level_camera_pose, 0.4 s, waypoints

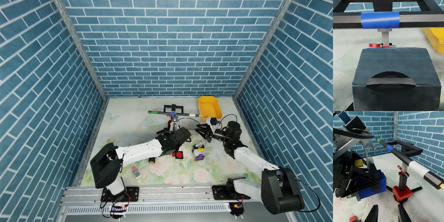R 185 667 423, -90 11 43, 43 0 90, 27. L 50 700 436, 7 51 86, 100 0 -9, 67. Camera 877, 1 77 64, 100 -1 0
R546667356410511543543500590027 L512675359507551586600500491067

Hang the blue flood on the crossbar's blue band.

L512674359507550586600500492026
